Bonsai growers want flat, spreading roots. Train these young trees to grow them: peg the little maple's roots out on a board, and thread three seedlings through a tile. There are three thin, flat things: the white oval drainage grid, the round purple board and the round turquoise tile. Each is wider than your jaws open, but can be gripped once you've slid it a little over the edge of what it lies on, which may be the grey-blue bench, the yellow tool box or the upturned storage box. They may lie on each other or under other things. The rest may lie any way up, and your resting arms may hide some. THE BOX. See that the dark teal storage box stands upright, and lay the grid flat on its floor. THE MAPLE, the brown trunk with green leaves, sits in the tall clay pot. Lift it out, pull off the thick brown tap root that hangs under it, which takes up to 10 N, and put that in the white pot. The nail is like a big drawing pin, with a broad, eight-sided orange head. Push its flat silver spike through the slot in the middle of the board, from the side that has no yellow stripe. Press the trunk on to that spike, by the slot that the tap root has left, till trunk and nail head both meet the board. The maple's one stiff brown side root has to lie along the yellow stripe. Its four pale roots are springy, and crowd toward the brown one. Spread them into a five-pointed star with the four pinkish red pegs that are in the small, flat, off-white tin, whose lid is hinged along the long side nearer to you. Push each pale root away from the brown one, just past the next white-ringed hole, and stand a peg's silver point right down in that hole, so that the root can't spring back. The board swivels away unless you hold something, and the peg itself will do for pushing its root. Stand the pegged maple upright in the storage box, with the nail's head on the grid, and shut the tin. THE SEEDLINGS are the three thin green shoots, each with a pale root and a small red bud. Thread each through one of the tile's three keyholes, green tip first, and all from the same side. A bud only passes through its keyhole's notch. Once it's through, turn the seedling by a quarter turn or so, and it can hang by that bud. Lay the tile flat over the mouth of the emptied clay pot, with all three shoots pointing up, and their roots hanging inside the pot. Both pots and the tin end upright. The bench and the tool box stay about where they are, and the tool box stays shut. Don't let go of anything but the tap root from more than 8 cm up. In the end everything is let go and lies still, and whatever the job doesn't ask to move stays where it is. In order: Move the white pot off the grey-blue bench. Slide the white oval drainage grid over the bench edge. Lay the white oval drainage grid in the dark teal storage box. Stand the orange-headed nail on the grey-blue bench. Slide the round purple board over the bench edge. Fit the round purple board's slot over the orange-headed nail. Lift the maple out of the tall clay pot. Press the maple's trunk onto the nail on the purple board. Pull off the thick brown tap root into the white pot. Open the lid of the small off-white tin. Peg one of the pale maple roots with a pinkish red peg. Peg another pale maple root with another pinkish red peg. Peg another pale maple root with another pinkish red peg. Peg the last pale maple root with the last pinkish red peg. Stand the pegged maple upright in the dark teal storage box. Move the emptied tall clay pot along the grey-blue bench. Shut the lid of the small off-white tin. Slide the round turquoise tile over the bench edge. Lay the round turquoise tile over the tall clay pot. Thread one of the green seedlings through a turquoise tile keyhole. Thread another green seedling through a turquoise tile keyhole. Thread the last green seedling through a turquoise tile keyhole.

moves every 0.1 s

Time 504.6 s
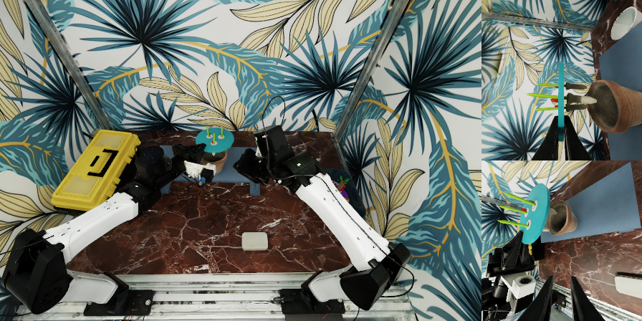C551 R502644359446568549574566489026 L475641381564509576500599488006

L493509508508494503495
L493509508508494503495
L494507507507495502495
L494503506505496501495
L494500504503496500495
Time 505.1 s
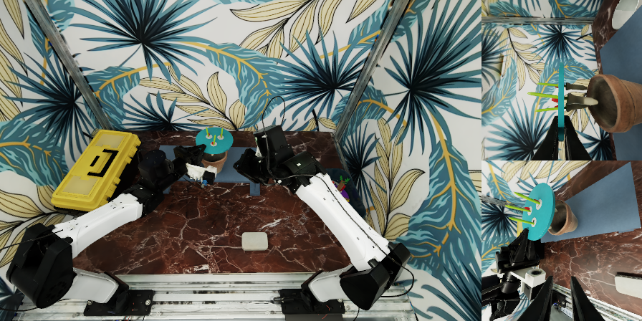C551 R502644359446568549574566489026 L475644383562507578496600495006

L494500502502496499495
L495501502501497499495
L495502502501497499495
L495502501
L496502501
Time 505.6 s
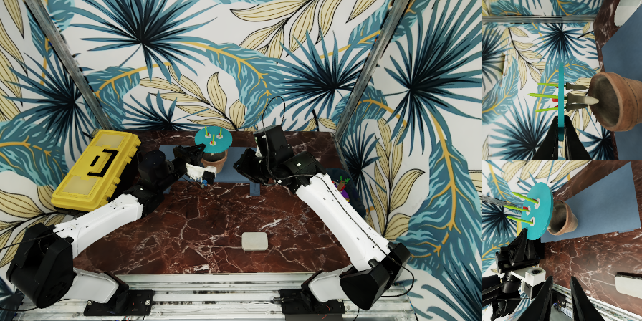C551 R502644359446568549574566489026 L474644383560506579496600496006

L497501501
L498499501
L499498500
hold
hold
